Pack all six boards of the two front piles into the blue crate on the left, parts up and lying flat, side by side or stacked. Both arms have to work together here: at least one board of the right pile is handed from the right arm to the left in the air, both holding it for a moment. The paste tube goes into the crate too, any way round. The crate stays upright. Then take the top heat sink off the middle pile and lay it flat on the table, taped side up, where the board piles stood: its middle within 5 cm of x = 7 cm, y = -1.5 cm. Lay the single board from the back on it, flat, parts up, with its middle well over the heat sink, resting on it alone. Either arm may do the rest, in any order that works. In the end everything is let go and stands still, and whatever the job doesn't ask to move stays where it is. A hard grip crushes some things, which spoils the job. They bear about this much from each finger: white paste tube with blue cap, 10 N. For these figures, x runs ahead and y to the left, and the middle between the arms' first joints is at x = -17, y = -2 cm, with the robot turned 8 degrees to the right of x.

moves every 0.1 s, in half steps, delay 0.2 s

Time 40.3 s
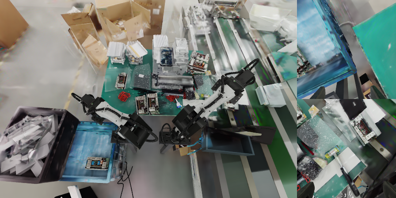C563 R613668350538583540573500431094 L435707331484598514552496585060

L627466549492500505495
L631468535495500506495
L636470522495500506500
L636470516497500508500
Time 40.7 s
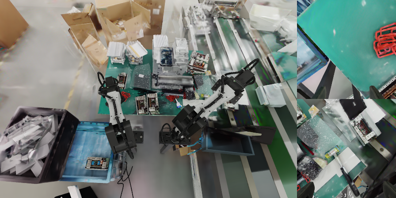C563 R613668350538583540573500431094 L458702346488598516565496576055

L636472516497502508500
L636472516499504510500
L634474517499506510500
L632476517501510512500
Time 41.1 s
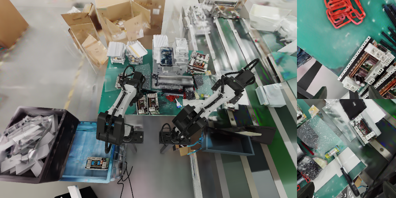C563 R613668350538583540572500431094 L486699352492598516575496566055

L632482515501512512495
L632486515501514514495
L629492511501514514500
L629494509503516514500
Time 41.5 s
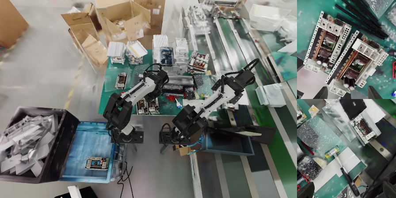C563 R613668350538583540573500431094 L513698356494599516583496555051

L629502505503518514500
L631504505503518514500
L625518503503520514495
L615530502503520514495
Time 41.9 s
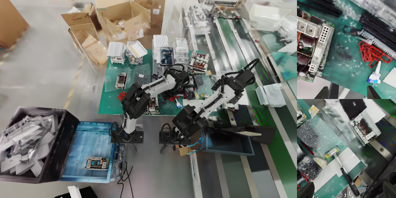C563 R613668350538583540572500431094 L541700360497598517590495544051

L576552499505512514500
L546566500505506512500
L508558497505502514500
L496546500507500511500
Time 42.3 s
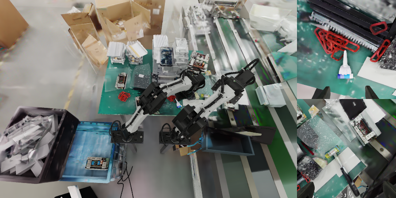C563 R613668350538583540572500431094 L559708360497599516593497535046

L490528497507498509500
L486520495507498511500
L488514495507498511500
L486512495507500511500
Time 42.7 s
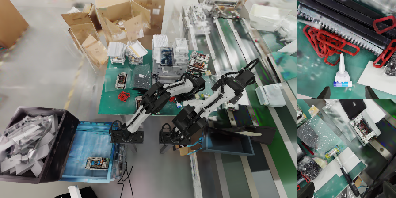C563 R613668350538583540572500431094 L560712361497599516593497535046

L486512495505500512500
L485512493505500512500
L487510493505498510500
L490508495503498508500
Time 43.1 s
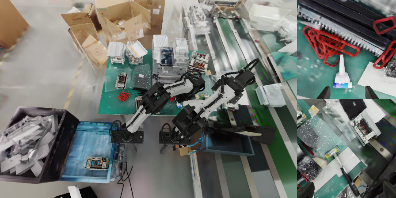C563 R613668350538583540572500431094 L559713361496598518594498535046

L492504499
L494502501
L494500501
L496498498
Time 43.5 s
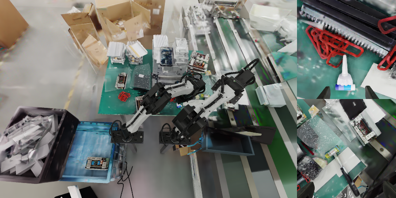C563 R613668350538583540572500431094 L559714360493598520593500536046

L496500498
L496500498
L496498498
L496500498
L496500498
L496500498
L496500498
hold
L503524494500500498500
L509550489
L507560491
L516554497501500494500
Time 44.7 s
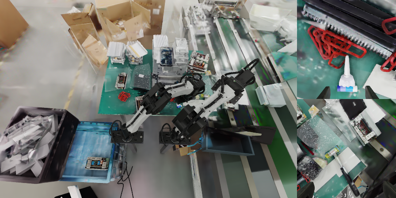C563 R613668350538583540572500431094 L556719358489598517593504536046

L524532502503502492500
L524520502503502492500
L526508504505502490500
L524504504505502490500
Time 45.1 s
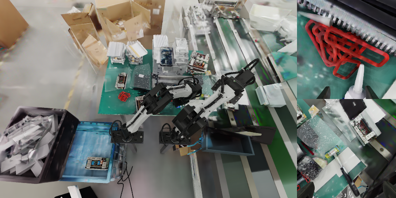C563 R613668350538583540572500431094 L555724358488598517593506536046

L524500504505502490500
L524500504505502490500
L522500504503502492500
L518500502503500492500
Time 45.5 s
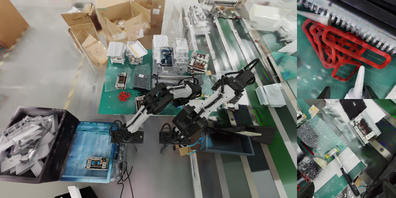C563 R613668350538583540572500431094 L556724358489598518593504536046

L516500503501500494500
L508500499
L504498500
L502498498
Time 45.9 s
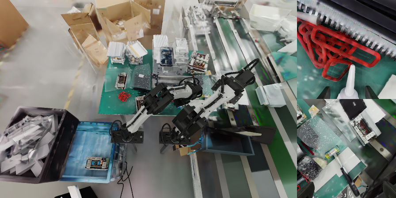C563 R613668350538583540572500431094 L558724359492598519593501536046

hold
hold
L500498500500500500495
L500498500500500500495
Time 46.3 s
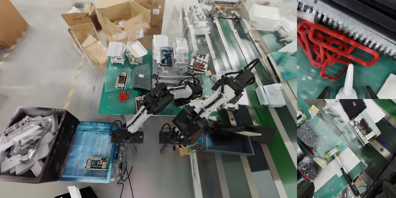C563 R613668350538583540572500431094 L558724358492598519593501536046

L500498500500500500495
L500498500500500500495
L500498500500500500495
L500498500500500500495
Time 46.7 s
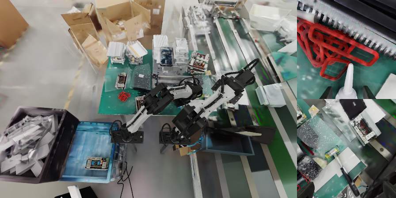C563 R613668350538583540572500431094 L558724358492598519593501536038

L500498500500500500495
L500498500500500500495
L500498500500500500495
L500498500500500500495
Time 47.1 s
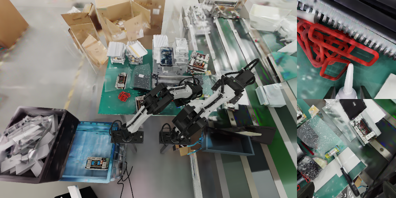C563 R613668350538583540572500431094 L558724358492598519593501536031

L500498500500500500495
L500498500500500500495
L500498500500500500495
L500498500500500500495
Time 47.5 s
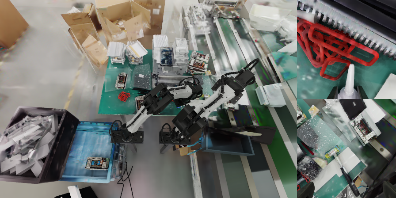C563 R613668350538583540572500431094 L558724358492598519593501536025

L500498500500500500495
L500498500500500500509
hold
L490470495497500506500
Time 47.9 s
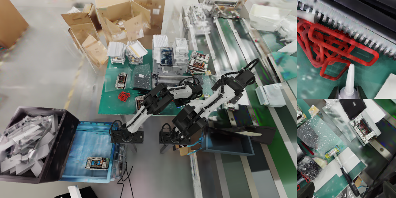C563 R613668350538583540572500431094 L558724358492598519593501536024

L479442488495500510500
L483392491497488506500
L486354495500476502500
L443354495502468498500
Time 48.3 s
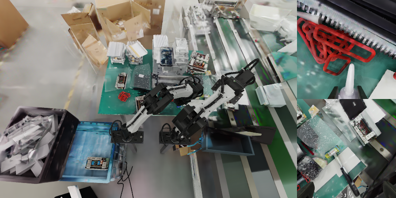C563 R613668350538583540572500431094 L558719358490598518593503537024

L395374491500466500500
L338416484498464504500
L315446492498462504500
L307474493498464504500
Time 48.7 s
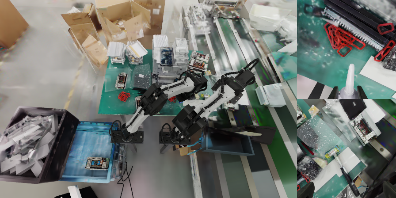C563 R613668350538583540572500431094 L551700358492598519587498549025

L316484490500468502500
L328492487502472500500
L336494486506476495500
L340498486506478495500
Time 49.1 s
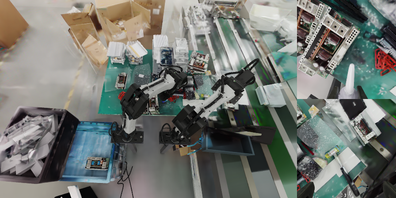C563 R613668350538583540572500431094 L519697355484598513575504566025

L342504484506480495500
L346510481506482497500
L345516477506484497500
L347518475506488497500
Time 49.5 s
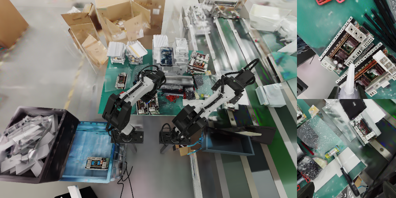C563 R613668350538583540572500431094 L488698351482598510560503580025

L347520477506490497500
L347520477508492499500
L347522477508492501500
L349526471508492503500
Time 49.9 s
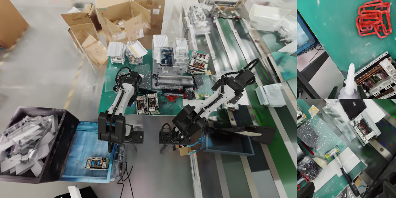C563 R613668350538583540572500431094 L465700346482598507547502588025

L351530469510492503500
L354536456510492505500
L355540446513492509500
L365550429509492511500
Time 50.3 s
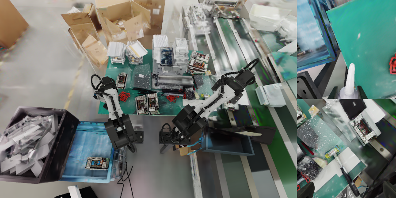C563 R613668350538583540572500431094 L440705337482598503529502596025

L375560419507492511500
L382568410507488513500
L381572404508484517500
L388590417508488521500
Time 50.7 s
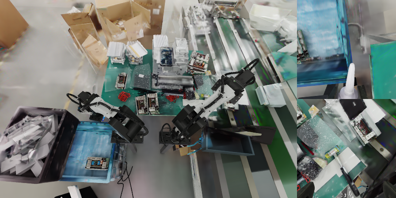C563 R613668350538583540572500431094 L419715318482598500509502600025

L394606431506492526500
L419626465506502526500
L435632490506506528500
L446632505506510528500
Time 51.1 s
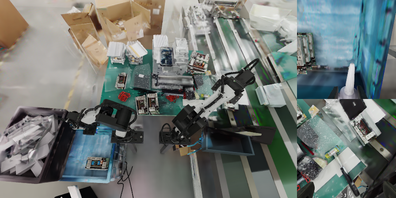C563 R613668350538583540572500431094 L411732306483599498499502600025

L448628506506508528500
L450620506506504526500
L458614504506504524500
L462594501506502522500
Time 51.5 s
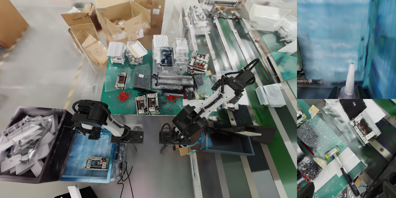C563 R613668350538583540572500431094 L412757306486599498503502600025

L468578501504502518500
L462552501504502518500
L458538502503502516500
L460518501503502516500
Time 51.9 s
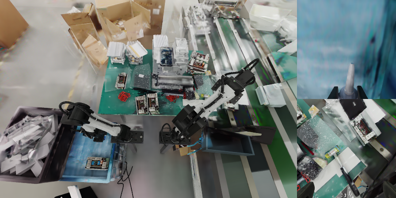C563 R613668350538583540572500431094 L414773305487599498503502600025

L468506501503502514500
L478498498503502512500
L482498498503502510500
L484498497503502510500
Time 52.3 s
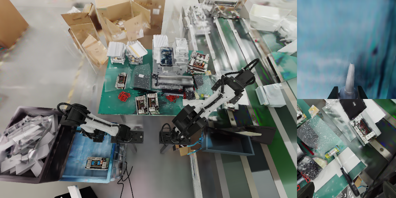C563 R613668350538583540572500431094 L411776306484599499503502600025

L490498499503502506500
hold
hold
L506502499
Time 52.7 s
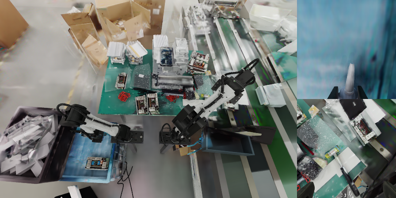C563 R613668350538583540572500431094 L408775306480598500503501600025

L508502497
L508502497
L508500499
L504500500
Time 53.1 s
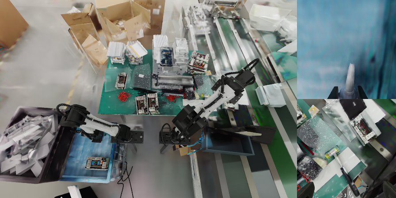C563 R613668350538583540572500431094 L408775306480598500504500600025

hold
L500508500500500500500
L500516500500500502500
L502520500
L500520500500500500500
L492510503500500502524
L488504503500500504524
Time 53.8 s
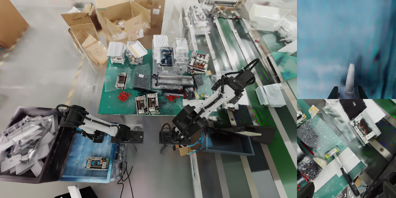C563 R613668350538583540572500431094 L411778305482598500504501600025

L484500503501500506513
L484498503
L486500503
L488500503
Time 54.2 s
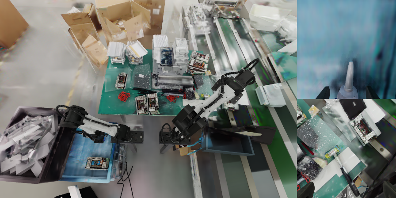C563 R613668350538583540572500431094 L410779305481598500504500600048

L504474500500500496500
L518446498497500490500
L532402497497500486500
L544366496497498484500
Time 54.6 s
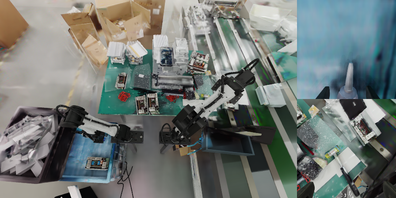C563 R613668350538583540572500431094 L409775306480598500504500600048

L563352490496498480505
L581356489496498474505
L583358489496506472506
L587360490495514470500
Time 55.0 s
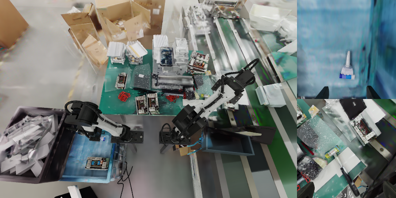C563 R613668350538583540572500431094 L409753306477597501504500600052

L581358507496526474500
L563350527496536480500
L570366564497548486506
L584386591497558486506
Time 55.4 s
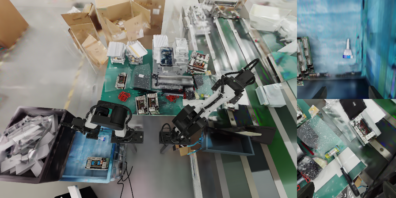C563 R613668350538583540572500431094 L413730307478598502512501599055

L609412605495556486506
L613422603495546488500
L622430590495538492505
L627432575496534496500
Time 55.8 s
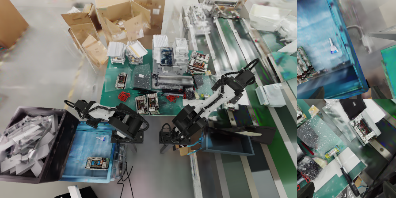C563 R613668350538583540572500431094 L425715327482598510547500588063

L637440556496534500505
L642444544496536502500
L645452532498534504505
L645456524498532504500
